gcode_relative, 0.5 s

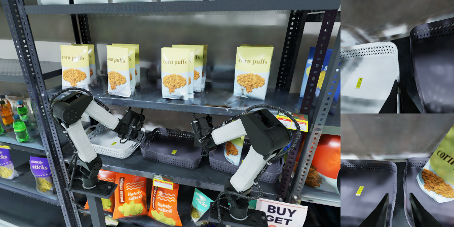R 306 -161 137, 88 -2 -48, -3 -100 0, 42. L 336 222 86, 78 3 -62, -11 -98 -19, 5. Camera -597 -207 675, 89 23 -40, 25 -97 0

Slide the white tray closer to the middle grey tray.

T1 G91 G1 X-2.7 Y-1.3 Z-7.7 A-2.0 B2.5 C-0.3 S41.7
T2 G91 G1 X-0.1 Y0.6 Z0.1 A0.3 B-0.2 C0.1 S0.0
